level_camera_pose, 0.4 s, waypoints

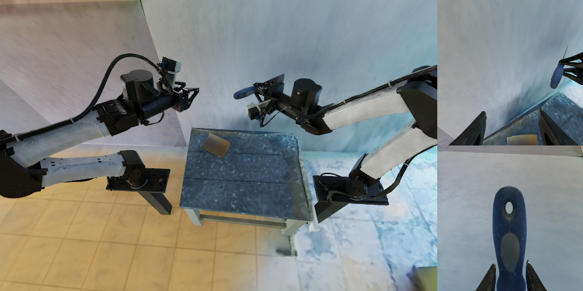R 114 472 570, -66 8 75, -10 -100 2, 31. L -118 417 524, 62 23 75, 78 -4 -63, 55. Camera 1077, -4 82 57, 100 5 0
R529618393434508575490400502031 L470604381562523575578496437055

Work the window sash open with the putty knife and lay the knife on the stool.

R522614389423510563480402491000 L482608374570519569571498429054
